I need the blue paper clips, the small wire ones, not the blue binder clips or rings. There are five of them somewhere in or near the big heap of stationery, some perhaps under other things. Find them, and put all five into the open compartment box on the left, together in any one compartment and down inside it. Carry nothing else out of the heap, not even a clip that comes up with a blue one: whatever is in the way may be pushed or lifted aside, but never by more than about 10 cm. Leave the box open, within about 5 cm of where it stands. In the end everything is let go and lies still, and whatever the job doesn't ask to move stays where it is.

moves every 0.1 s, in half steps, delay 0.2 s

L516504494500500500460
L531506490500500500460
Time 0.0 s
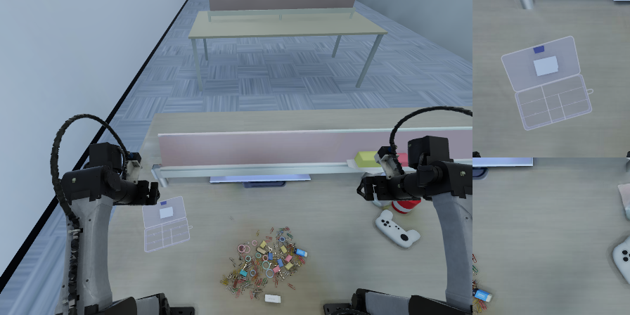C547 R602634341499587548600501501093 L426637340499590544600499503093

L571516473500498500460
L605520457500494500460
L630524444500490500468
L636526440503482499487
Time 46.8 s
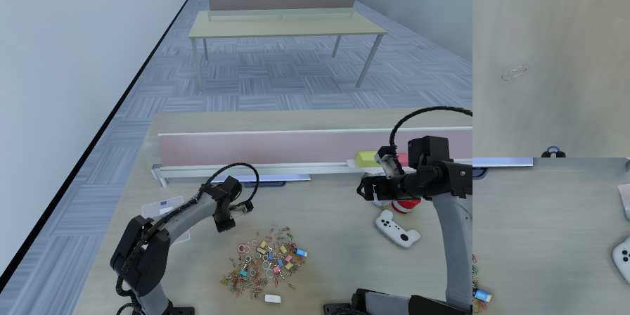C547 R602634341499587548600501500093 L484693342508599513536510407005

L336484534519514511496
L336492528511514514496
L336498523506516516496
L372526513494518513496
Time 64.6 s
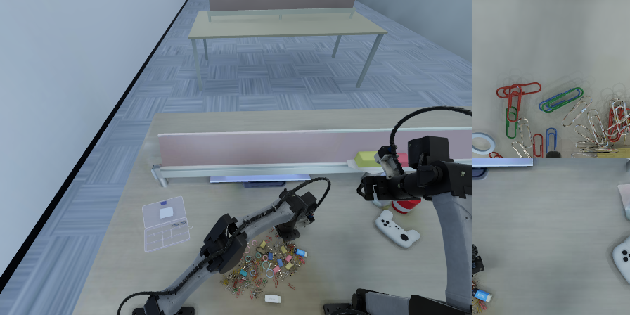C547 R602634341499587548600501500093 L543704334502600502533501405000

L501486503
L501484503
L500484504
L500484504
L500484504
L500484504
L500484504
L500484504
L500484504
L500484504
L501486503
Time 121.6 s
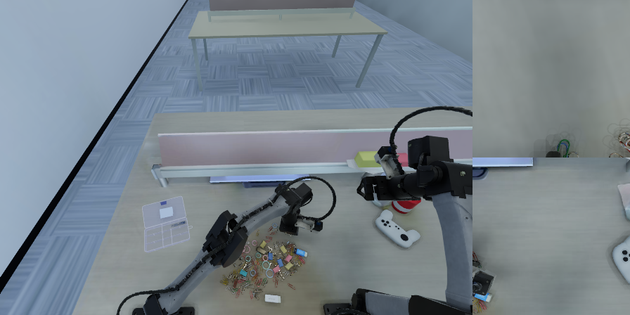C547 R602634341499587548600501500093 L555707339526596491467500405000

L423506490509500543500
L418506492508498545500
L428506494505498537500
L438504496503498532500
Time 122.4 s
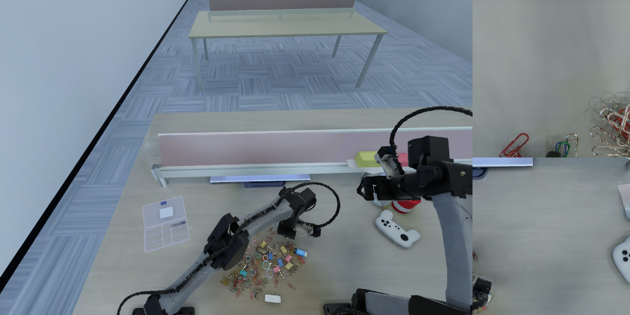C547 R602634341499587548600501500093 L548708337509600498466501406000

L487484501501498503500
L489464504503498499500
L491438505507498494500
L495410506511498490500
L499396508513498486500
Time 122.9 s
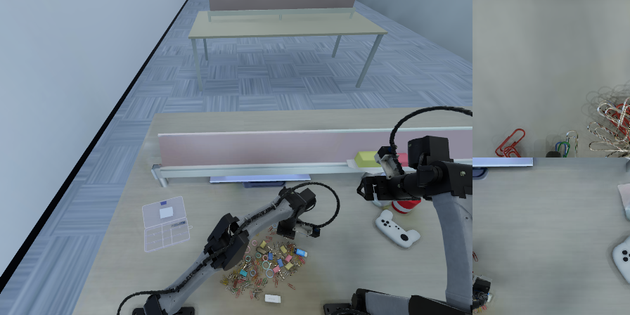C547 R602634341499587548600501500093 L547708337508600498466501406000

L503388512514498482500
L498432510509498491500
L493480506502498501500
L491496505
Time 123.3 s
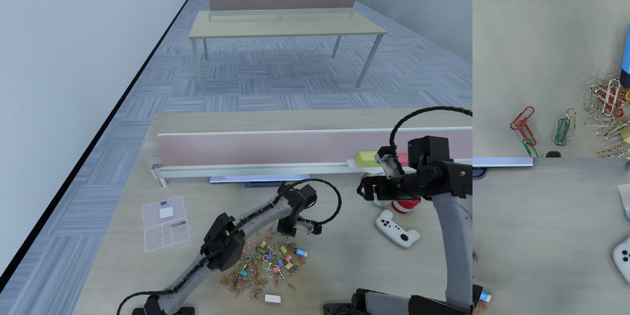C547 R602634341499587548600501500093 L548700337512599501467505406000

L491494505
L493492506
L495490506
L495490506
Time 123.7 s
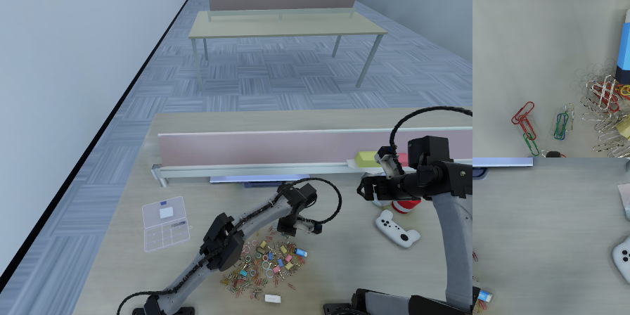C547 R602634341499587548600501500093 L547699337512599501467505406000

L495490506
L495490506
L497490507
L499490508
L499490508
L499494506
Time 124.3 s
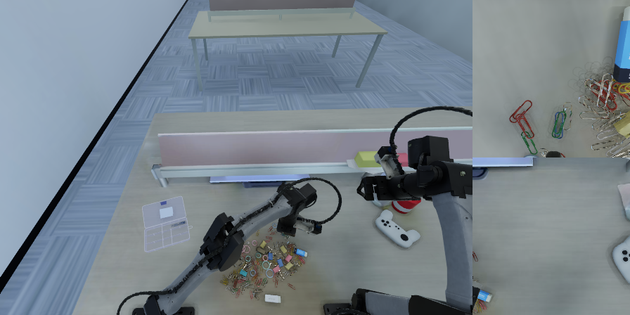C547 R602634341499587548600501500093 L547699337511599500467504406000

L498496505
L498496505
L498496505
L498496505
L498496505
L498496505
L498496505
L498496505
L497496507
L503502503503514499514
L509508500503526497512
L513514495502538496509
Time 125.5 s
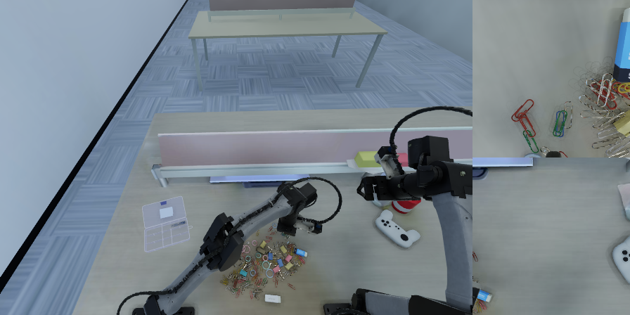C547 R602634341499587548600501500093 L547699337512599501467504406002

L516520494501546494500
L513524495499536497500
L509528495502524501500
L506528496503514503500
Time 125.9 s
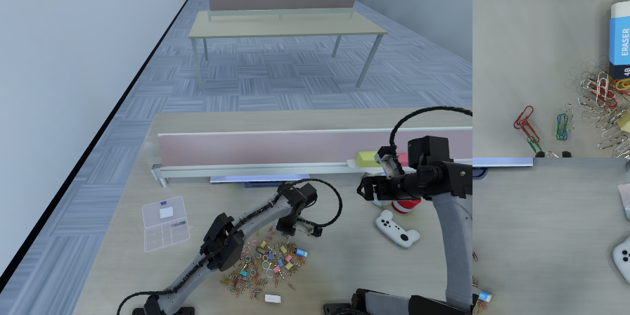C547 R602634341499587548600501500093 L548699337513599500454506411013

L506524496505508504500
L503526497504506506500
L500530496503506508500
L496532498501504507500
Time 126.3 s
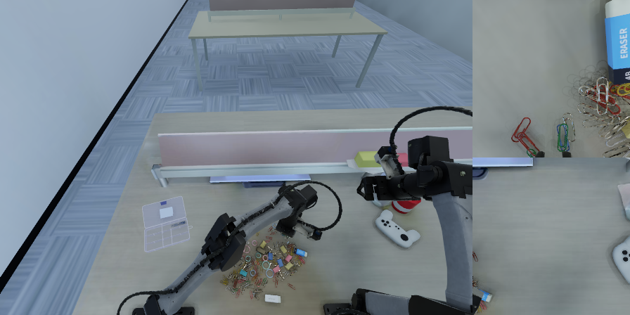C547 R602634341499587548600501500093 L549702336512599500449506414013

L498528499501504507500
L498520499
L500516500
L502508501
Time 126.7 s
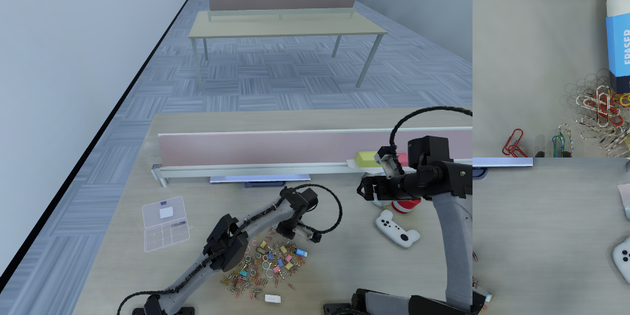C547 R602634341499587548600501500093 L548705336509600499448504415013

hold
hold
hold
L503504497
L502506495
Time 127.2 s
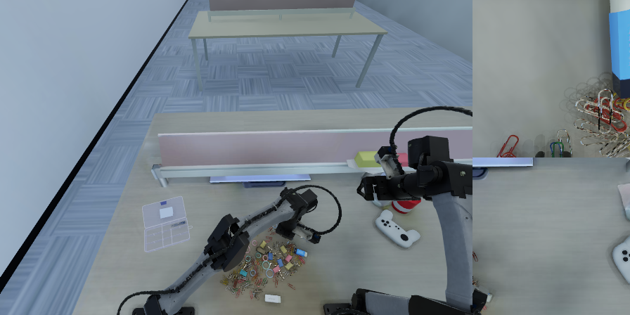C547 R602634341499587548600501500093 L548707336508600499448503415013

L501512494501504503500
L497518497498502504500
L496518498
L496516498
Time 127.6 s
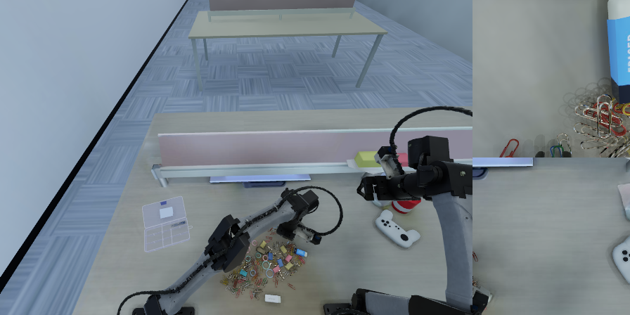C547 R602634341499587548600501500093 L548707335508600500447504415013

L496508498
L498508499
L498508499
L497508501
L497508501
L498508499
L496508498
L496508498
L496508498
L496508498
L496508498
L496508498
L498506499499502502488
L498504499500502500488
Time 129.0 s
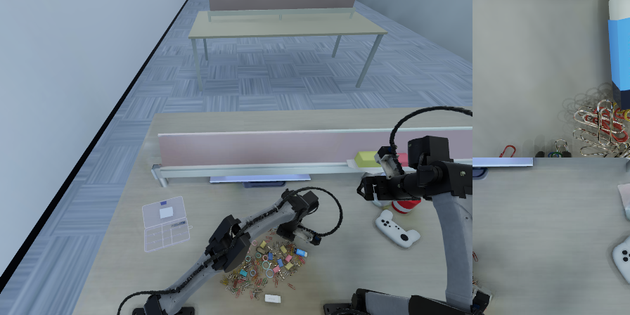C547 R602634341499587548600501500093 L548708335507600499447503415013

hold
L498502499
hold
hold
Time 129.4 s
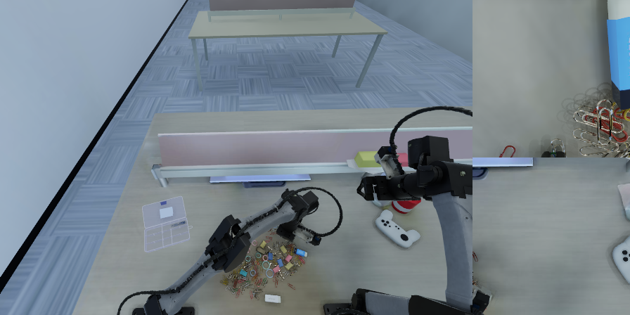C547 R602634341499587548600501500093 L548708335507600499447503416005

L501482503503500497496
L505462504505500494496
L508434506508500488496
L512408508512500483496
L511392509513500480496
L513384510514500478496
L508428506508500486496
L503478503504500495496
L502496501
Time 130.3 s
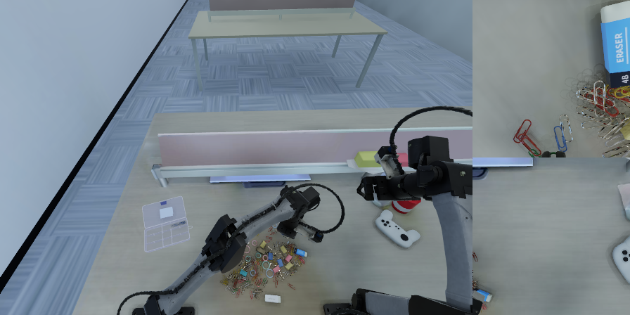C547 R602634341499587548600501500093 L550699336513599503447510416005

L502496501
L504490502
L504490502
L504490502
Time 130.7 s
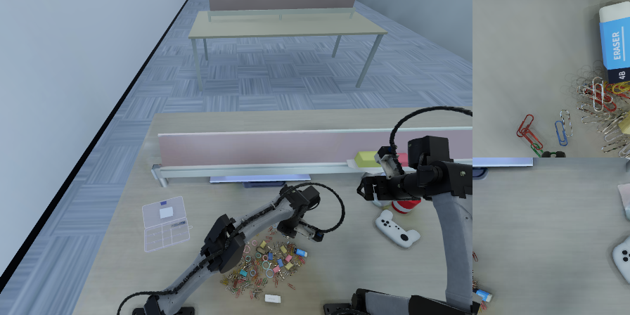C547 R602634341499587548600501500093 L549699336512599503447509416005

L504490502
L504488502
L504488502
L504488502
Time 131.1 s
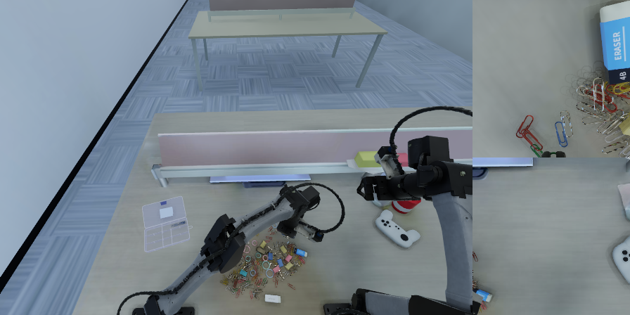C547 R602634341499587548600501500093 L549700336512599503447509416005

L504488502
L504486502
L504486502
L504486502
L513494501493500490496
L524502500488502484496
L535516500477502472496
L545530498471502467496
L537542501474502475496
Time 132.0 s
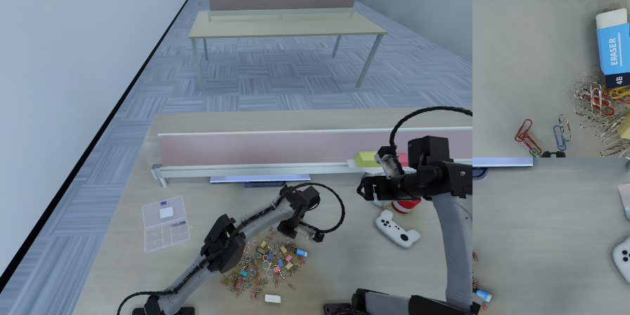C547 R602634341499587548600501500093 L551700334516599499446508416005

L526550501478502486496
L516536498484504493496
L516512498490502493496
L513494501495502491496
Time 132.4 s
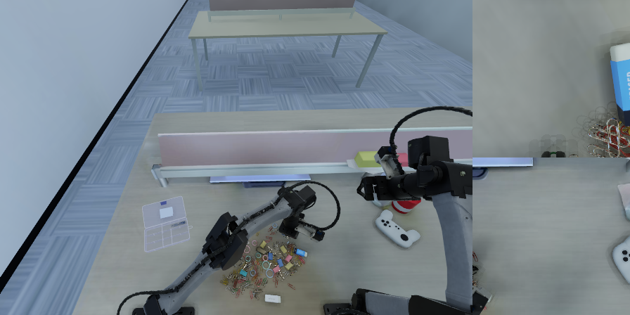C547 R602634341499587548600501500093 L555706334523597490446504416005

L504496500494500495496
L504496502495500496496
L502496501495500496496
L502496501495500496496
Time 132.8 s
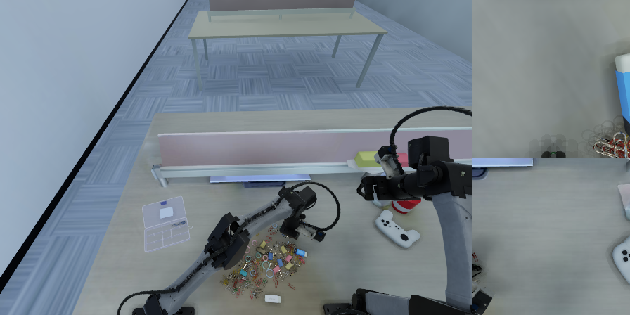C547 R602634341499587548600501500093 L556707334525596488446504416005

L502496501495500496496
L502498501495500496496
L502496501495500496496
L502496501495500496496
L502496501495500496496
L502496501
L501496503
L501498503
L500498504497498497514
L500498504498498499508
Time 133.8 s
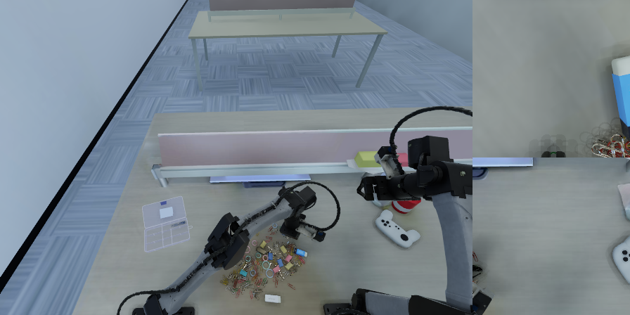C547 R602634341499587548600501500093 L556707334526596487445503416005

L500498504498498499505
L500498504
L500500504
L500500504
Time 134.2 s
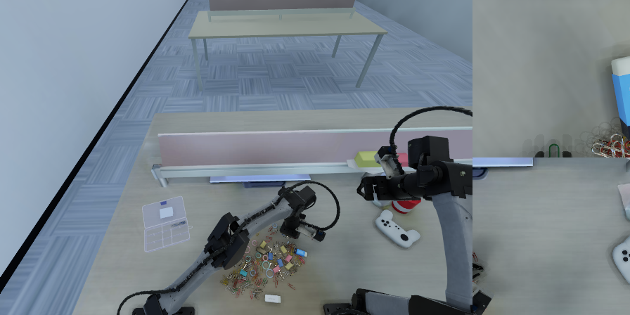C547 R602634341499587548600501500093 L556707334526596487445503416013

L500500504
L502478505502498496500
L506458507504498491500
L508438508508498488500
L509418510509498484500
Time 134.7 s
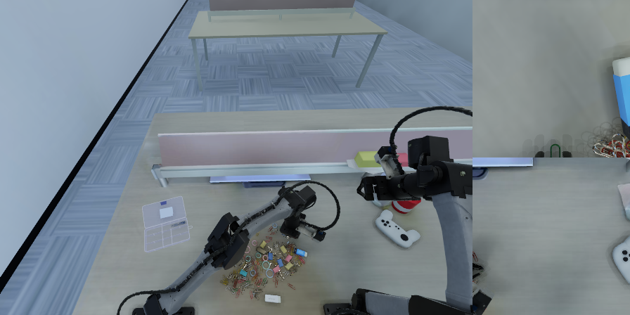C547 R602634341499587548600501500093 L557707334526596487445504416013

L486414511511486496500
L465418515514472508500
L444432519518460523500
L428450518521452536500
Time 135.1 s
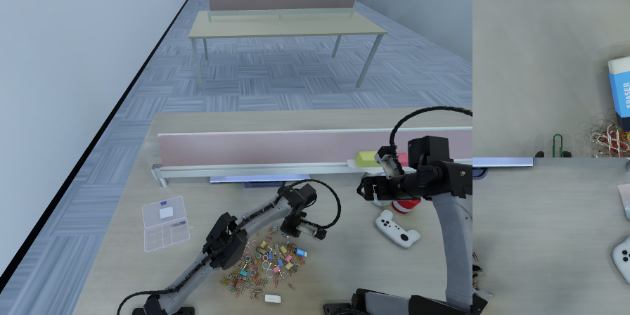C547 R602634341499587548600501500093 L556700335528596490448507415013

L440490513515462535500
L455518508507476529500
L477512503503486517500
L488510501504492511500
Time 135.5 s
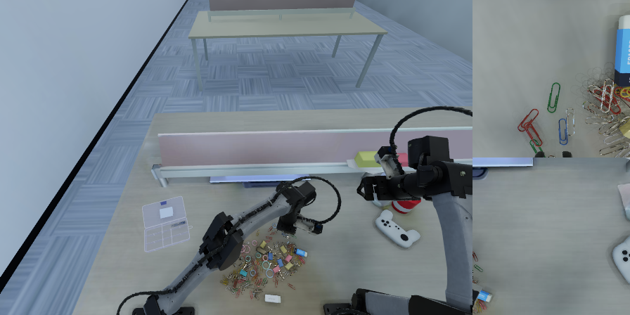C547 R602634341499587548600501500093 L548699337515599499461505408013

L494506499504494506500
L496502500504496506500
L496502498502496505500
hold
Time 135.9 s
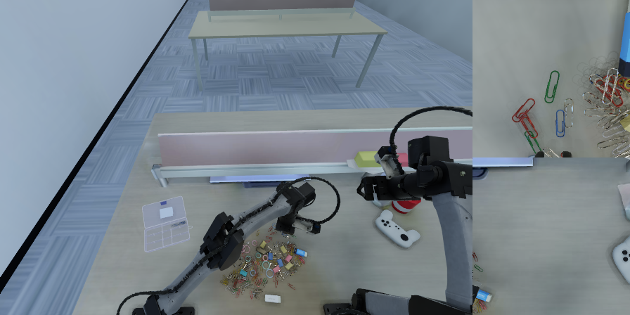C547 R602634341499587548600501500093 L546700338511599500464504407013

hold
hold
hold
L496514500502496505500
